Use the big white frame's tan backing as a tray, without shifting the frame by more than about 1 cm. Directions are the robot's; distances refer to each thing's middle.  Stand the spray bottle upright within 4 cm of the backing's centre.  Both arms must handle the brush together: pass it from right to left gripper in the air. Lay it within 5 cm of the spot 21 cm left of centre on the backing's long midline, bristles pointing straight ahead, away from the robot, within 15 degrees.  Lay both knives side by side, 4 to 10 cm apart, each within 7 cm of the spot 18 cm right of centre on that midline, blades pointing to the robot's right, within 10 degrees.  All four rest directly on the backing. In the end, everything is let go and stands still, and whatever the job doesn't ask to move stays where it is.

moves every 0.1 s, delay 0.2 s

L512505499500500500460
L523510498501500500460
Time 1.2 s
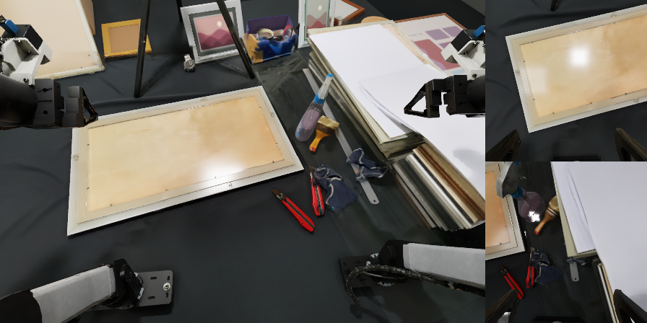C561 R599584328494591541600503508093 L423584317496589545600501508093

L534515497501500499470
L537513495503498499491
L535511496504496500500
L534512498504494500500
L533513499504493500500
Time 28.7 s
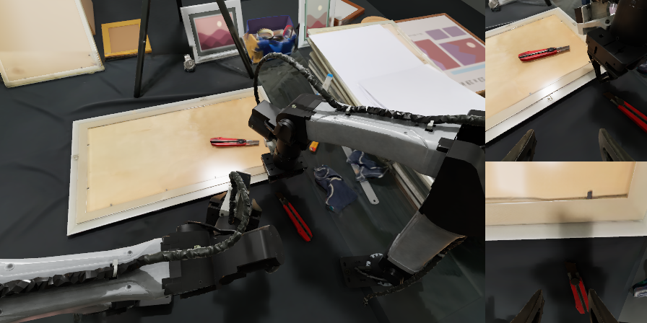C561 R532641310503599490595500531054 L501625295515559579598503479063

R514507477499488501500
R509505485500491500500
R507505487500492500500
R508506487499493500500
R510506485499493499500
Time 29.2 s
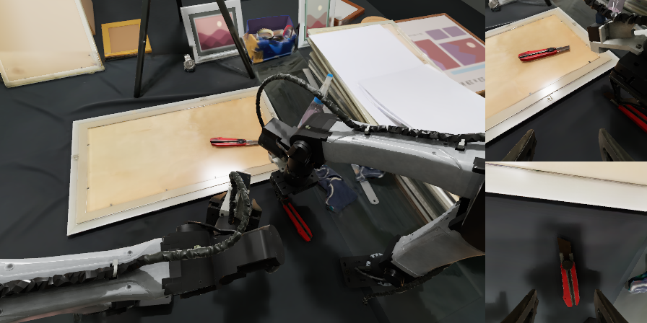C561 R537643303503599490591501542057 L501625295515559579598503479063

R510505486499493499500
R508504487499494499500
R509505487499494499500
R509505487499494499500
R509504488499495499500
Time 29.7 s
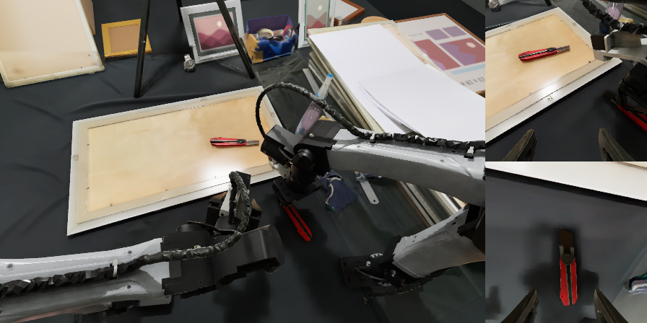C561 R539644299504599490588501548057 L501625295515559579598503479063

R507503492499496499500
R505503494499497499500
R505503494
R505504494
R505504494
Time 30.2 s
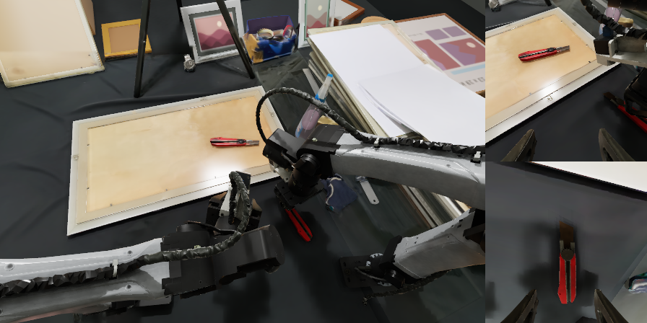C561 R540644298504599491587501550057 L501625295515559579598503479063

R504503495
R503501497
hold
hold
hold
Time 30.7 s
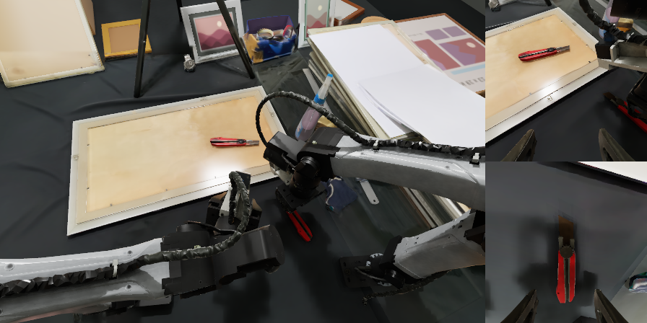C561 R541645297505599490586501552057 L501625295515559579598503479063

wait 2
R499512499
R497523499
R497531499
R496534501
R496533503
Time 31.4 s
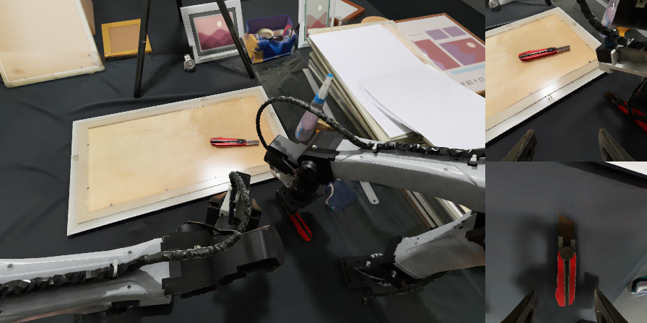C561 R541649295505599490585501552057 L501625295515559579598503479063

R495529503
R495520503
R496512503
R498508502
R499507501
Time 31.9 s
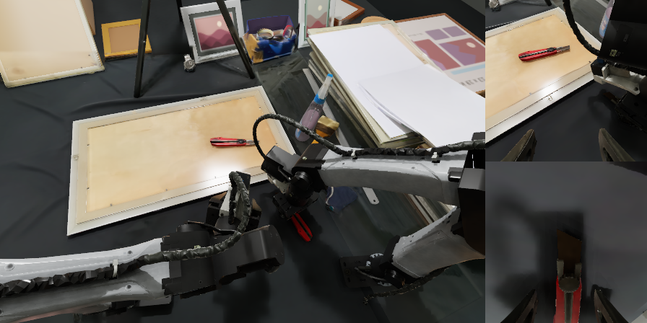C561 R540657296504599491585501553057 L501625295515559579598503479063

R500507500
R501507499499502498500
R501505499499502498460
R501503500499501499460
R500501500499501499461
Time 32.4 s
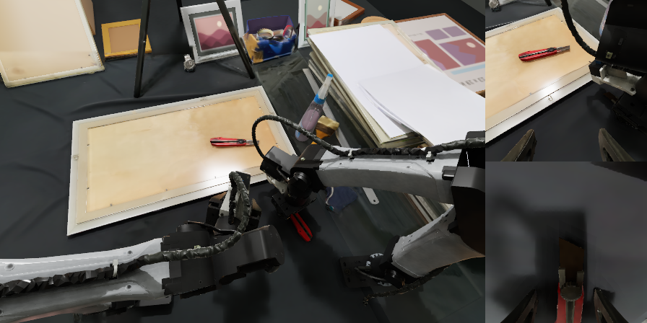C561 R540658296505599490585501552039 L501625295515559579598503479063

R500501500499501500476
R500501500499501500476
R500501500499501500476
R500489499
R500477499
R500465499
R500454501
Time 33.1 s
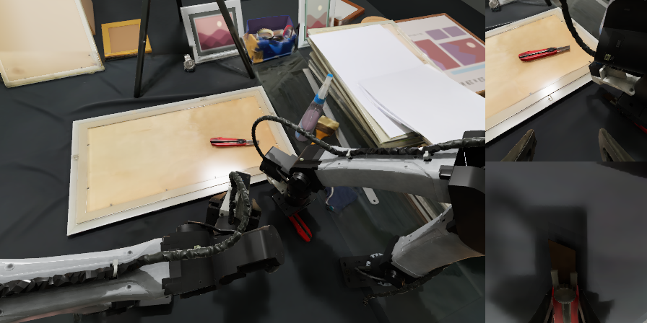C561 R540658296506599489586500552024 L501625295515559579598503479063

R500461500
R502471499
R504483498
R504488498
R501488500
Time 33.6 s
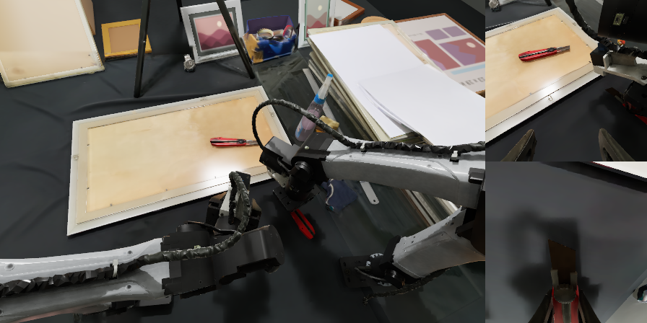C561 R540649296506599489586500551024 L501625295515559579598503479063

R500488501
R499489501
R498491502
R498495502
hold
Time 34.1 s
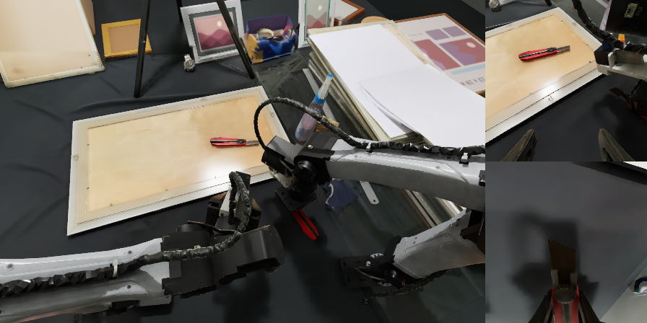C561 R541647296506599489586501551024 L501625295515559579598503479063

hold
hold
R494498508500507500490
R489496516500514500490
R483494524500521500490
R484498527499525498490
